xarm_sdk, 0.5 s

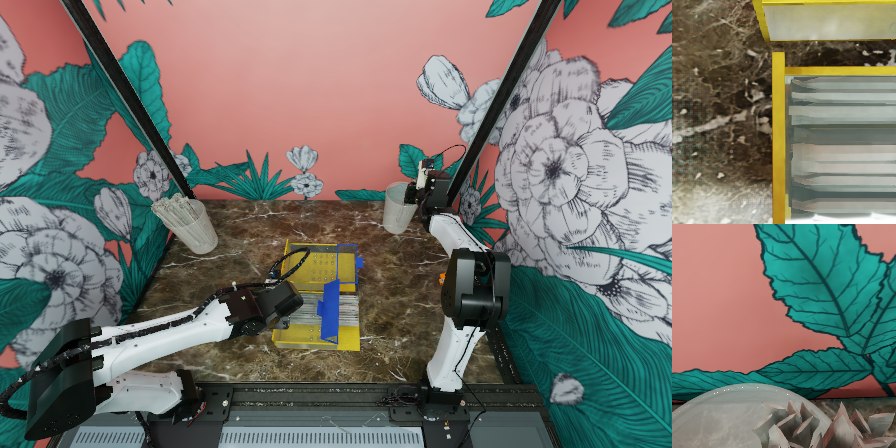R 601 -340 221, 93 -1 -37, -3 -100 -6, 22. L 208 102 83, 41 -1 -91, -3 -100 0, 4. Camera -52 -61 799, 64 -1 -77, 0 -100 1
right.set_servo_cartesian([600.8, -340.1, 220.6, -170.2, -68.2, -11.1])
right.set_gripper_position(195)
left.set_servo_cartesian([207.5, 101.8, 83.1, -179.8, -24.2, -2.0])
left.set_gripper_position(39)

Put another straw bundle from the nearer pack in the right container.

right.set_servo_cartesian([589.1, -339.9, 276.6, -159.2, -54.5, -29.3])
right.set_gripper_position(205)
left.set_servo_cartesian([207.5, 102.0, 83.1, -179.6, -24.2, -2.1])
left.set_gripper_position(10)
